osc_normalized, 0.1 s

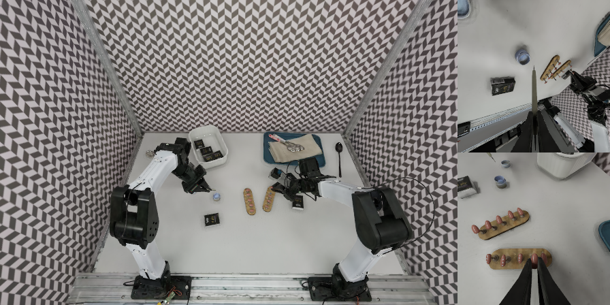R 362 -123 58, 28 66 -69, 93 -36 3, 10. L 314 155 137, -9 -60 -79, 52 -71 48, 8. Camera -105 64 884, 63 1 -78, 1 -100 -1

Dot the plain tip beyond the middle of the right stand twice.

[0.000, -0.001, -0.017, -0.006, 0.013, -0.001, 0.86, 0.000, 0.000, 0.000, 0.000, 0.000, 0.000, 1.00]
